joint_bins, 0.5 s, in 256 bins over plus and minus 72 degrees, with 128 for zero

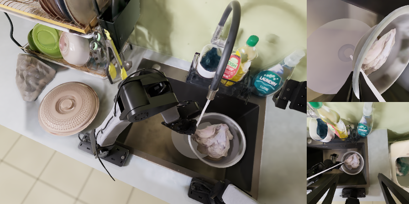R joints -13 76 99 -84 -5 -11, 274 -274 519, 47 -1 -88, -2 -100 0, 92. L joints -47 123 48 14 15 -55, 239 -89 116, 11 -51 -85, 2 -86 51, 12. Camera -38 4 907, 41 16 -90, 37 -93 1

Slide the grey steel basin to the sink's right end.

128 128 128 128 128 128 255 128 129 128 128 127 128 0
